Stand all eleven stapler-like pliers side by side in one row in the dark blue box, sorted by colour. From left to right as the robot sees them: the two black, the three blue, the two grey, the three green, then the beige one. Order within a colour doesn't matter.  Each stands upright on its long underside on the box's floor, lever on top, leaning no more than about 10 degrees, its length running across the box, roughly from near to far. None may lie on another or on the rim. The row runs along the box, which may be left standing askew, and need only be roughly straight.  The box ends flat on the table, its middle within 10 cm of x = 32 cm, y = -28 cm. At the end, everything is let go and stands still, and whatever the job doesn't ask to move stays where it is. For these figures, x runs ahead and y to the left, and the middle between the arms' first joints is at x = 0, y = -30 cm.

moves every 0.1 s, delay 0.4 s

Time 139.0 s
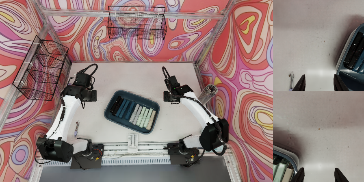C558 R562711365504593538600496499044 L437698356499592540600500503045

R494495503503497504500
R494495503503497504500
R494495503502497504500
R494495503502497504500
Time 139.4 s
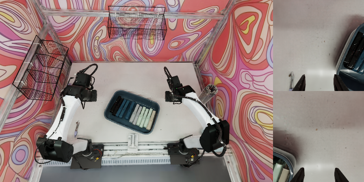C558 R564711365503592538600496500044 L437698356499592540600500503045

R494495503502498504500
R494495503502498504500
R494495503502498503500
R494495503502498503500
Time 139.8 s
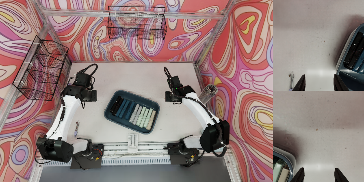C558 R564711365503592538600496501044 L437698356499592540600500503045

R494495503502498503500
R495495503502498503500
R495495503502498504500
R495495503502498503500
R495495503503499503500
R495495503503499503500
R495494503503499503500
R496495503502499503500
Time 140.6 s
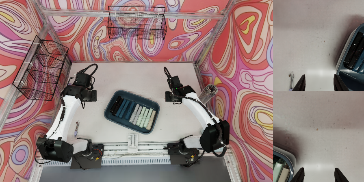C558 R564712365502592538600497501044 L437698356499592540600500503045

R496495503502499503500
R496495503502499503500
R496495503502499503500
R496495503502499503500
R496495503502499502500
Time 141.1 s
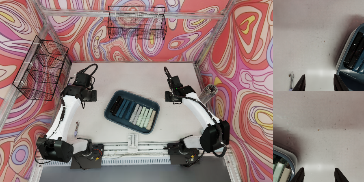C558 R564711365501592539600498502044 L437698356499592540600500503045

done
